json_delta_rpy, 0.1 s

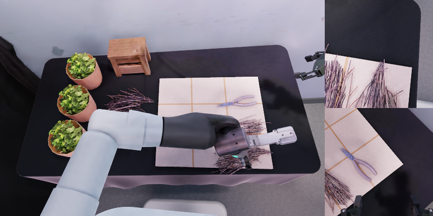R 554 -343 277, 33 48 -81, 82 -58 -1, 69. L 321 -198 68, 10 -38 -92, -97 -25 0, 68. Camera 137 9 866, 40 12 -91, 8 -99 -10

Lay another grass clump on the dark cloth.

{"left": {"position": {"x": 0.1, "y": 0.1, "z": -12.5}, "grip": 1.00}}
